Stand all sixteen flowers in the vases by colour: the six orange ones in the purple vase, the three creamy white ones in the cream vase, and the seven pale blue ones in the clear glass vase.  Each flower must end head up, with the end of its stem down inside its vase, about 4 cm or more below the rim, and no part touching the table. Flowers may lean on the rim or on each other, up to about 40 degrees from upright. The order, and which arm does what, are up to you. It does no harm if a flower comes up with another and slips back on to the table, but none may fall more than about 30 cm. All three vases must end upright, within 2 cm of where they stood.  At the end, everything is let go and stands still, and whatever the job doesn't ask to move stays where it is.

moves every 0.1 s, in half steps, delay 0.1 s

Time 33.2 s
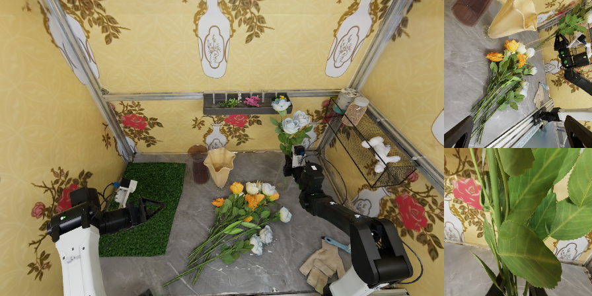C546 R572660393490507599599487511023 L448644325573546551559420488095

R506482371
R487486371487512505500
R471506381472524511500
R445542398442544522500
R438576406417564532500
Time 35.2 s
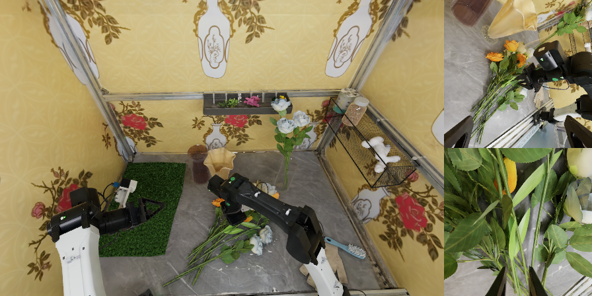C546 R509698333507599489545487411023 L448644325573546551559420488095

R531574460487506487500
R520536473494504491500
R520512479496504491500
R523500478495502489500
R528496473493502487500
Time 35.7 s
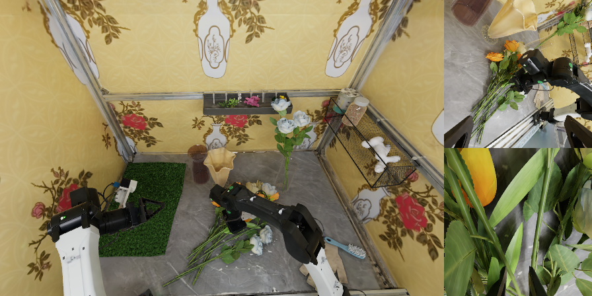C546 R510708331507599487543485411023 L448644325573546551559420488095

R532496470490502486500
R534496469490502484500
R534496469490502484500
R534494469490502484500
R534494469490502484500
R534494469490502484500
R534494469490502484500
R534494469490502484500
R534496469490502484500
R530494472490500486500
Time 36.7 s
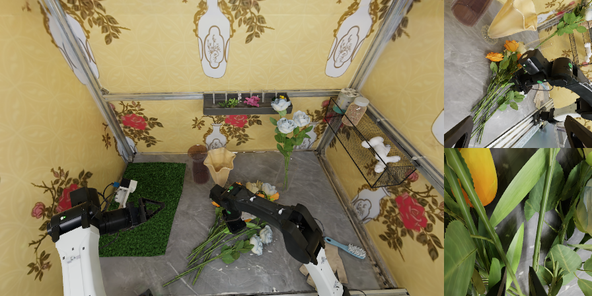C546 R510709331507599486542484411023 L448644325573546551559420488095

R524492480493500489500
R519492485496500493500
R518492488496500493500
R516492488496500493500
R514490488499500494500
